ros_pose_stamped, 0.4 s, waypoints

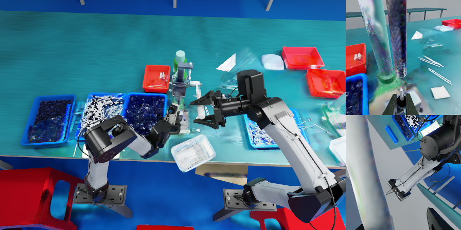R 199 -54 330, 0 94 -33, -56 -28 -78, 60. L 352 1 77, 90 -40 -18, -41 -91 -1, 13. Camera -165 14 904, 52 1 -85, 3 -100 1
right_pose: {position: {x: 0.1986, y: -0.0542, z: 0.3298}, orientation: {x: -0.781, y: 0.239, z: 0.168, w: 0.552}}
right_gripper: {position: 0.0602}
left_pose: {position: {x: 0.3521, y: 0.0007, z: 0.0770}, orientation: {x: 0.752, y: -0.165, z: 0.625, w: 0.128}}
left_gripper: {position: 0.0125}

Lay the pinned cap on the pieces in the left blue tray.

right_pose: {position: {x: 0.1977, y: -0.1176, z: 0.3580}, orientation: {x: -0.787, y: 0.207, z: 0.137, w: 0.565}}
left_pose: {position: {x: 0.3503, y: -0.0031, z: 0.0819}, orientation: {x: 0.752, y: -0.165, z: 0.625, w: 0.128}}
left_gripper: {position: 0.0000}
